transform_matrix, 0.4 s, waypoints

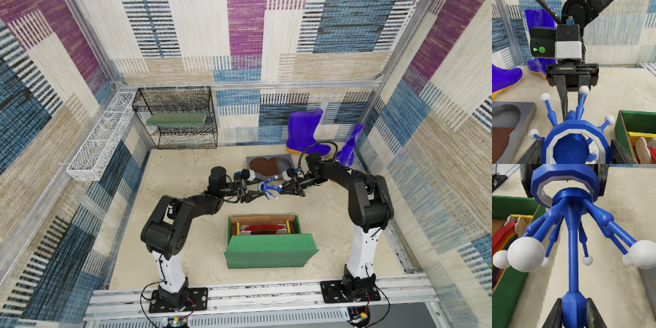R 370 -102 109, -8 90 -43, 100 9 0, 19. L 354 -8 167, 10 -99 -10, -99 -10 -3, 55. Camera -104 67 878, 63 -2 -77, -4 -100 -1
right matrix: -0.040 0.996 -0.078 0.370 0.424 0.088 0.901 -0.102 0.905 0.003 -0.426 0.109; gripper: 0.019
left matrix: -0.015 -0.995 0.103 0.354 -0.106 -0.100 -0.989 -0.008 0.994 -0.026 -0.104 0.167; gripper: 0.055

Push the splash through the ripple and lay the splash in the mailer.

right matrix: -0.034 0.996 -0.081 0.370 0.421 0.088 0.903 -0.103 0.906 -0.003 -0.423 0.112; gripper: 0.000
left matrix: -0.005 -0.994 0.113 0.359 -0.108 -0.112 -0.988 -0.018 0.994 -0.018 -0.107 0.159; gripper: 0.030
